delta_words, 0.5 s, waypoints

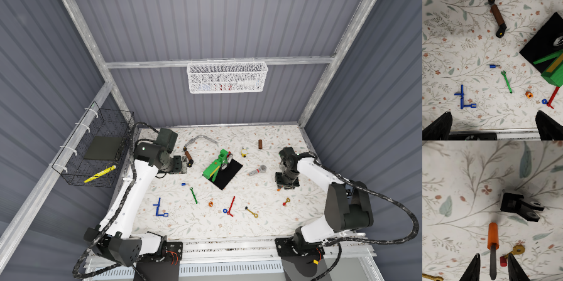R 349 841 383, 0 100 -1, 99 0 -13, 31. L -168 643 380, 2 93 36, 100 -4 3, 93. Camera 898, -1 77 64, 100 1 0

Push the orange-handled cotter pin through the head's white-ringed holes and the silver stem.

R down 2 away 5 tipaway 1 tipright 1 close 1 L right 0
